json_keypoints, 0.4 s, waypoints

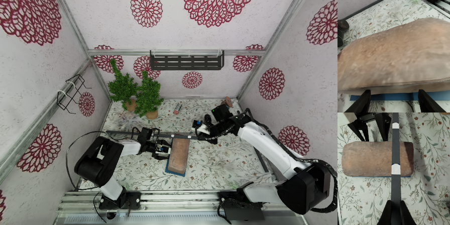R 267 -115 183, 12 53 -84, 97 -23 -1, 14. L 241 60 56, -3 -86 -51, -92 22 -31, 70. Camera -56 59 795, 63 0 -77, -1 -100 0
{"right": {"points": [252.6, -178.1, 283.8, 250.8, -110.6, 183.2, 283.7, -118.5, 183.0]}, "left": {"points": [244.2, 162.9, 117.4, 198.8, 69.8, 41.9, 282.2, 50.0, 70.1]}}

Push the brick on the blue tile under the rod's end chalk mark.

{"right": {"points": [252.9, -178.1, 283.4, 257.2, -113.0, 182.3, 276.7, -117.7, 182.0]}, "left": {"points": [240.6, 164.0, 115.5, 192.3, 71.0, 41.6, 275.7, 50.2, 68.2]}}
